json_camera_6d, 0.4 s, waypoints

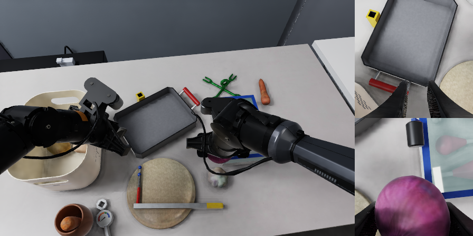R 104 78 576, 3 32 95, 100 1 -3, 65. L -142 26 546, 32 5 94, 79 53 -30, 20. Camera 639, 0 -53 -85
{"right": {"position": [0.104, 0.078, 0.576], "rotation": [0.024, -0.947, 0.319, 0.999, 0.014, -0.034], "gripper": 0.065}, "left": {"position": [-0.142, 0.026, 0.546], "rotation": [0.514, -0.848, -0.131, 0.794, 0.528, -0.301], "gripper": 0.020}}

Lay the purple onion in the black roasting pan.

{"right": {"position": [0.011, -0.016, 0.649], "rotation": [-0.008, -0.931, 0.365, 1.000, -0.006, 0.009], "gripper": 0.059}, "left": {"position": [-0.227, 0.055, 0.488], "rotation": [0.461, -0.880, -0.115, 0.851, 0.475, -0.223], "gripper": 0.020}}
